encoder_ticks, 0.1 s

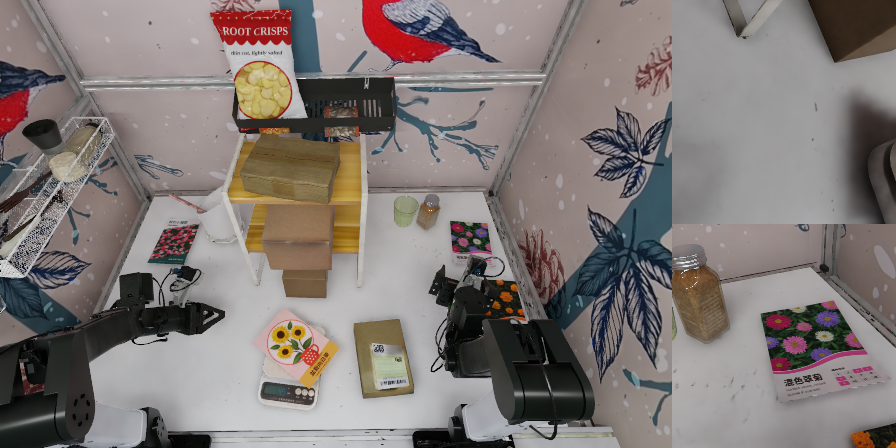R joints -1 87 11 63 16 7, 350 -360 121, 93 -30 -22, -32 -95 -5, 92. L joints 12 82 31 -14 47 16, 285 240 69, 44 -65 -62, -40 -76 52, 44. Camera -128 -56 876, 65 0 -76, -1 -100 -1
2039,3037,2169,2766,2235,2130,92,2185,2976,2401,1890,2580,2229,44

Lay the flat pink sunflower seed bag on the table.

2039,3037,2169,2766,2235,2130,92,2209,3077,2456,1627,2740,2303,43
